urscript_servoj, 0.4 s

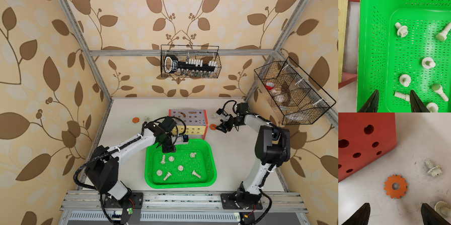R joints -7 111 77 -33 -31 -55, 441 -273 68, 38 48 -79, 81 -59 3, 72. L joints -40 91 70 -49 14 42, 244 44 123, 9 -40 -91, -99 -10 -5, 45. Camera -112 57 875, 63 2 -77, 1 -100 -1
servoj([-0.1272, 1.9362, 1.3368, -0.5784, -0.5489, -0.9668]) # right
rq_move(60) # right
servoj([-0.7066, 1.5801, 1.2137, -0.8526, 0.2514, 0.7343]) # left
rq_move(133) # left

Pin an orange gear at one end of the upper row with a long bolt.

servoj([-0.1491, 1.9642, 1.2849, -0.4875, -0.5827, -0.9302]) # right
servoj([-0.8315, 1.6480, 1.2101, -0.8544, 0.3510, 0.9258]) # left
rq_move(134) # left
